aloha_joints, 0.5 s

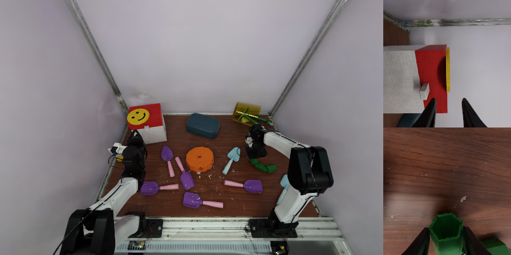R joints 3 108 73 -51 8 -5, 351 -309 33, 4 -14 -99, 13 -98 15, 39. L joints 0 69 25 44 -17 -89, 381 352 236, 96 29 0, 0 -1 100, 36. Camera -49 63 800, 64 1 -77, 0 -100 -1
[-0.002, 1.205, 0.442, 0.776, -0.302, -1.549, 0.39, 0.056, 1.885, 1.275, -0.898, 0.148, -0.087, 0.42]

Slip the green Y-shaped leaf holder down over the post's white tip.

[-0.002, 1.205, 0.442, 0.776, -0.302, -1.549, 0.39, 0.059, 1.899, 1.264, -0.912, 0.143, -0.090, 0.30]
